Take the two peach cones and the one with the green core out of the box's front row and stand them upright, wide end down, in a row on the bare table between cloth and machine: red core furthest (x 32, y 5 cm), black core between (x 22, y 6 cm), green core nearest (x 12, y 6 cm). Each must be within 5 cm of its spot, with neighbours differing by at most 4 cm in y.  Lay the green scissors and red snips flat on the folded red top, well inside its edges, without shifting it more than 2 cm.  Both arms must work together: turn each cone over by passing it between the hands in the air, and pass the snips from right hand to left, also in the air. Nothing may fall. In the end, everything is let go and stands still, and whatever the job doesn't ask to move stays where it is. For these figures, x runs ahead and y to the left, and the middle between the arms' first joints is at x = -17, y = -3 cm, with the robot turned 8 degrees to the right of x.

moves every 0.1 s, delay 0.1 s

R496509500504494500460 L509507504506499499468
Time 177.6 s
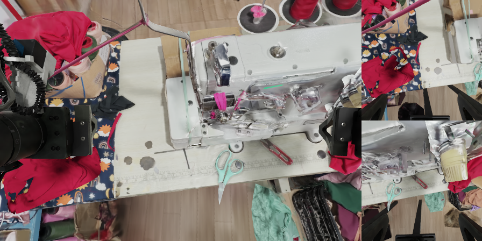C566 R566589285502590543600501493094 L447585288502587549600499498094

R493518499508488501460 L518513509512498498468
R490524497511484501471 L526519505514498498484
R491519497515483501491 L529514503517499498500
R491515500517482501500 L527511503518499498500
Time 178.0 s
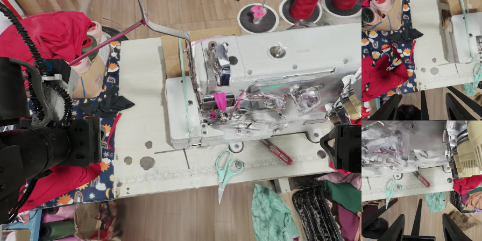C566 R565598282497590543600503501049 L454594287504586551600497497062

R493517503517482501500 L526513503516499497500
R495519505517481501500 L527514504515499497500
R495520505516481501500 L527514504515499497500
R498519506516481501500 L528514504515499496500
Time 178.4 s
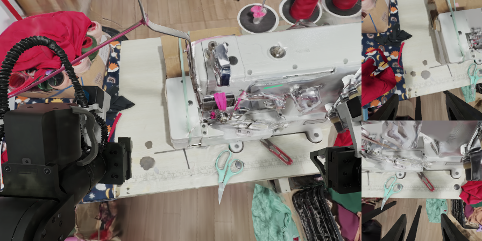C566 R564608280488585551599505514046 L464603284508581558600496492062

R499519507517481501500 L528513504516499496500
R501520507517481501500 L528512505516499495500
R501521508516481501500 L529512506516499495500
R502520509516481501500 L530511507516499495500
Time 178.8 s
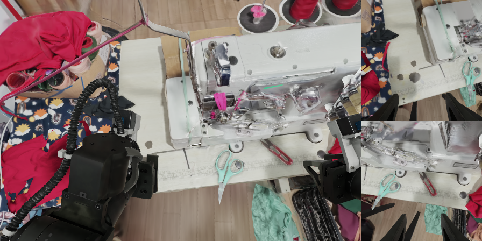C566 R565619279478580556596507527046 L474614282513577563599495486062

R503522510516481502500 L531510507515499494500
R504525510516480502500 L532508507515500494500
R504524511516479502500 L532507507515500493500
R504522511517478501500 L534507507515500493500
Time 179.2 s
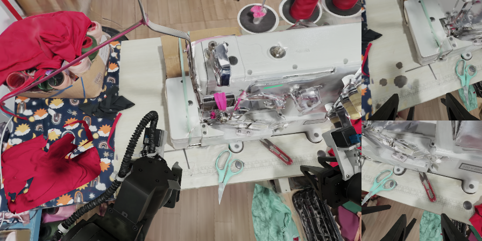C566 R568629280468574559591507541046 L485623280518572567598495480062

R501512509515483500500 L524500508513499493500
R500514508515484501500 L525501509512499494500
R500516507515484502500 L528504509511500494500
R503524507513483503500 L535512505510503495500
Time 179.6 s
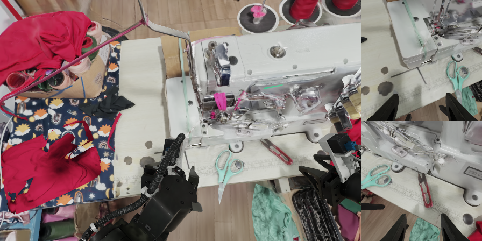C566 R570636282459568561584502555046 L494628279523566572597493475062

R500518504511486503500 L528506505508502495500
R500513504510489504500 L528505507508501496500
R502511504508492505500 L532503508509502495500
R504515504506493507500 L539509507508504496500
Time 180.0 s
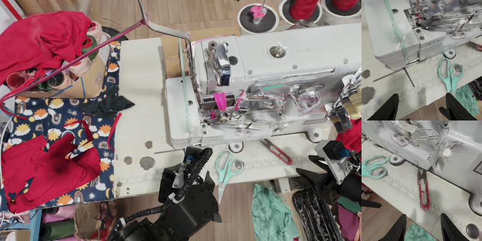C566 R572645283450564559577500564046 L503635279527564572595495469062

R504508505505495506500 L528507506506502497500
R503497506506497503500 L529505507506502497500
R501490506507498502500 L530503508507502497500
R500489505506499503500 L532507507506503498500
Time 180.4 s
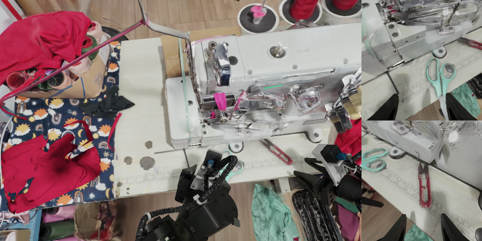C566 R573651283446562557574503567046 L512642278530564571593497463062

R500490504505499503500 L530504507506502498500
R500490504504500504500 L527497509506501496500
R499492503503500504500 L526492510506501496500
R498495500501500504500 L524489510506501496500
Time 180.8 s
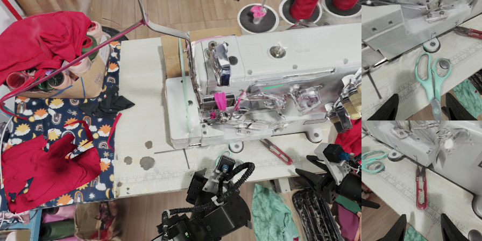C566 R574649285446559559573499568046 L518649278530565570591501460062

R496499498499500504500 L521489509505501496500
R497500497498500503500 L519490508505501497500
R497501497 L517492508505501498500
R499501498 L517492507504501498500
